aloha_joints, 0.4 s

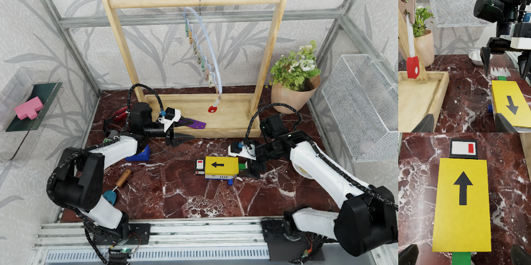R joints 18 70 49 -49 -36 -63, 211 -132 142, 9 64 -76, 100 -6 7, 92. L joints -16 92 48 24 69 21, 313 46 212, 5 -99 -13, -100 -5 -4, 59. Camera -145 2 867, 56 1 -83, -2 -100 -3
[-0.281, 1.604, 0.843, 0.420, 1.205, 0.359, 0.64, 0.323, 1.214, 0.853, -0.856, -0.622, -1.099, 0.99]

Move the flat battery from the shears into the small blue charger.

[-0.330, 1.428, 0.708, 0.027, 1.156, 0.679, 0.65, 0.332, 1.240, 0.858, -0.871, -0.599, -1.104, 0.99]
